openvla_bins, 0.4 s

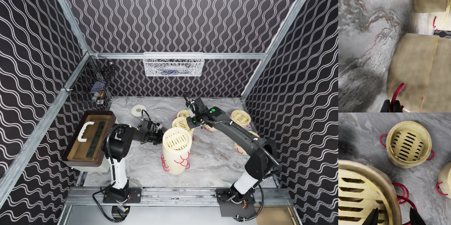R 135 57 848, -18 17 97, 92 -33 23, 38. L -9 184 958, 88 23 42, 47 -60 -65, 6. Camera 895, 0 -62 -79

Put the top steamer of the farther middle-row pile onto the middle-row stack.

149 113 97 135 135 144 107 128 128 128 128 128 128 13
